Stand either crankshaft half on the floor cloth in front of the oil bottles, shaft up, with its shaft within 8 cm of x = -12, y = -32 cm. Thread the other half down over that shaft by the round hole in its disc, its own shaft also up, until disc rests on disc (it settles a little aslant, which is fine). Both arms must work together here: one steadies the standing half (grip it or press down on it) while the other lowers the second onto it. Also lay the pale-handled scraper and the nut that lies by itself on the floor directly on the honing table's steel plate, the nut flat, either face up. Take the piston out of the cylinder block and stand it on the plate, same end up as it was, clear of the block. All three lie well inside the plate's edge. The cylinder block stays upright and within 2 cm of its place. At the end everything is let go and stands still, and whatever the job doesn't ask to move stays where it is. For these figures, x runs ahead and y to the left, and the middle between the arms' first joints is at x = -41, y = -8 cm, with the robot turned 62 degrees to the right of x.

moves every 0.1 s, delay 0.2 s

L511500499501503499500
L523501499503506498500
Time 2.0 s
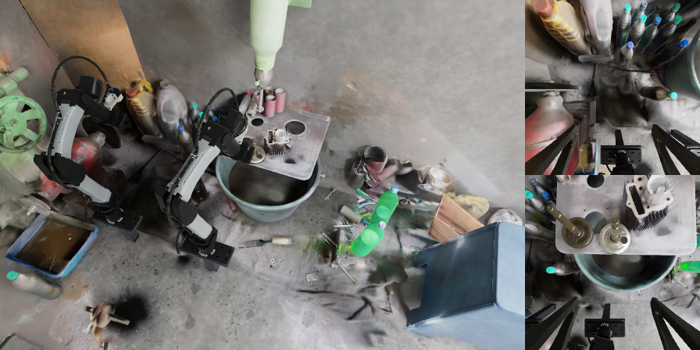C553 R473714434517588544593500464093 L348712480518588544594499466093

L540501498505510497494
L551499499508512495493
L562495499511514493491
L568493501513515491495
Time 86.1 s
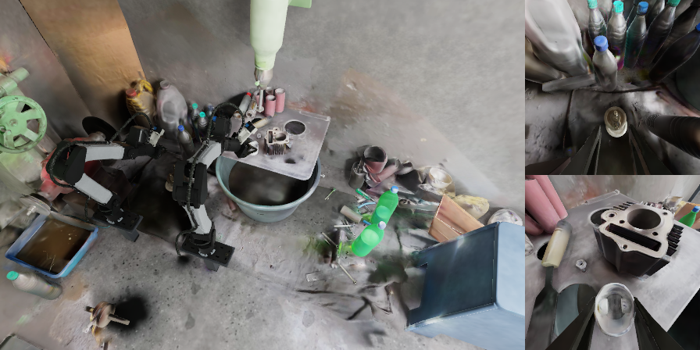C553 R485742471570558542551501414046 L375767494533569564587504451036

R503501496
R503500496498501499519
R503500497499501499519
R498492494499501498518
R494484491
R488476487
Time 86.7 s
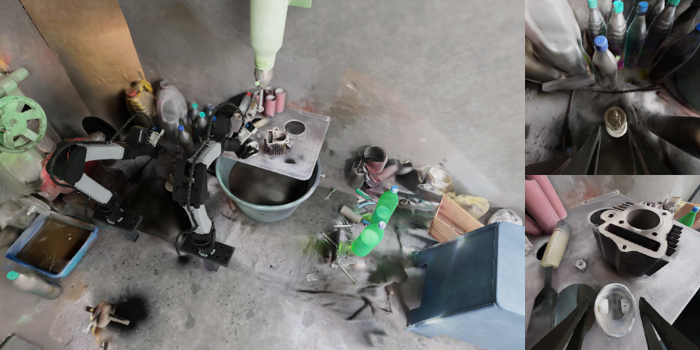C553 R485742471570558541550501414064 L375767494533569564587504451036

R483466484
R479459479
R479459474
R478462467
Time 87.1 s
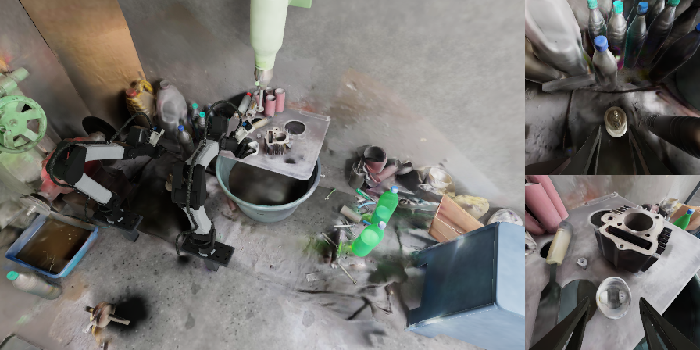C553 R480734468571557542551501414064 L375767494533569564587504451036

R478465463498502500500
R479469463497502500500
R483473464497502500500
R488480470496502499500
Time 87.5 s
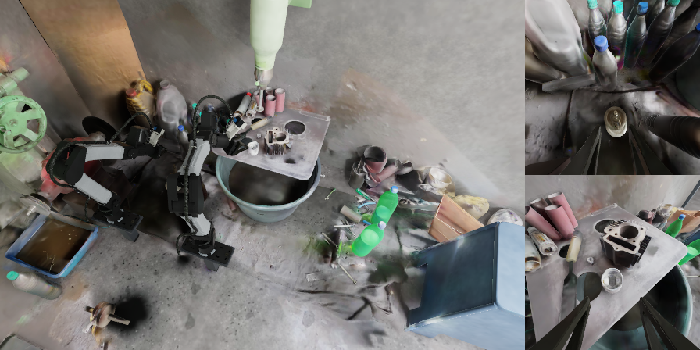C553 R473723461571556543551502414064 L375767494533569564587504451036

R491485474496502499500
R495490481497502499500
R498492486498502499500
R500493489
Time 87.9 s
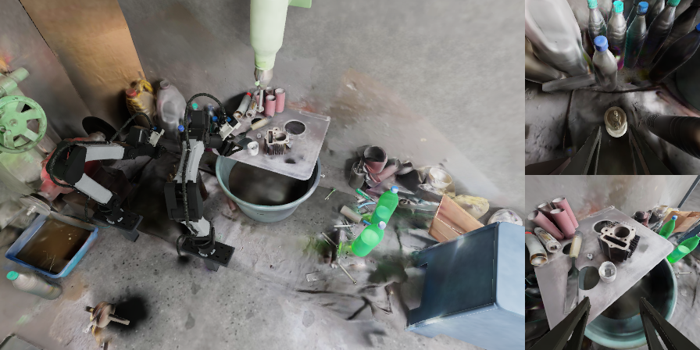C553 R470720456571557541550501413064 L375768494533569564587504451036

R500492491
R500492492
R499491492
R499491493
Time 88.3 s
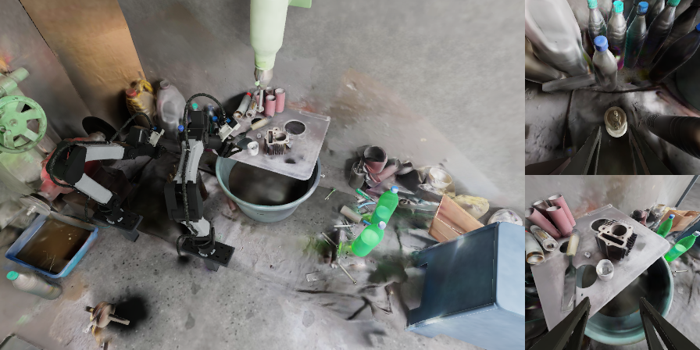C553 R470721455571558540549500413064 L375768494533569564587504451036

R499491493
R499491493
R499491493
R499491493
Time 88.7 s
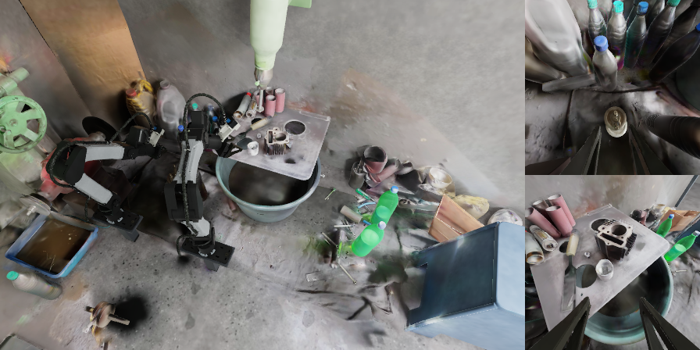C553 R470721455571558540549500413064 L375768494533569564587504451036

R499491493
R500491493
R500491493
R500492494
R500494495
R500495496
R500495496
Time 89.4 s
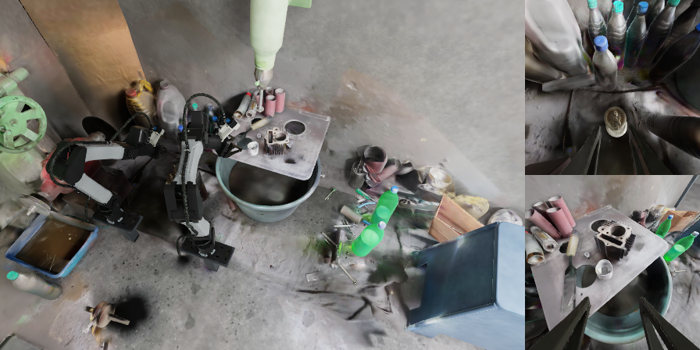C553 R470720454572557540549500413064 L375768494533569564587504451036

R500496497
R499498498
R499498499
hold
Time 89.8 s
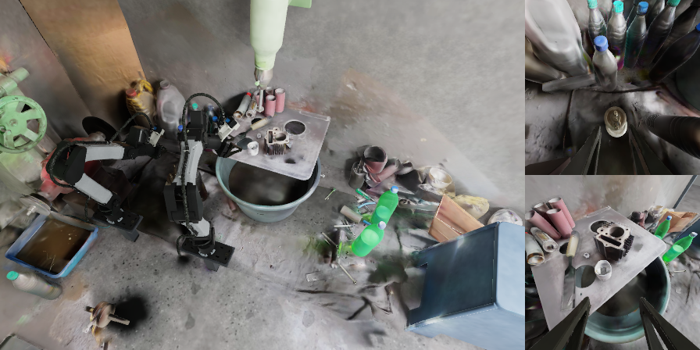C553 R470719453572557540549499413064 L375768494533569564587504451036

hold
hold
hold
hold
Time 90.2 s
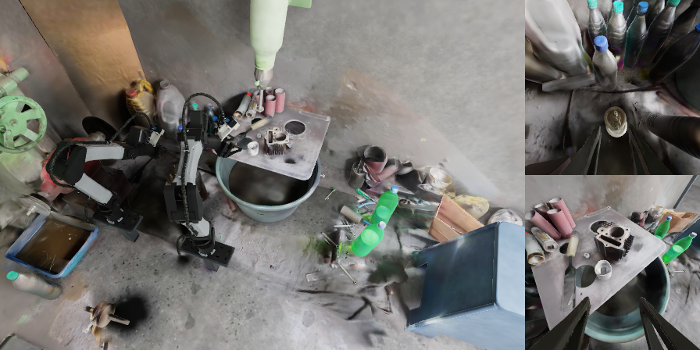C553 R470719453572557540549499413064 L375768494533569564587504451036

hold
hold
hold
hold
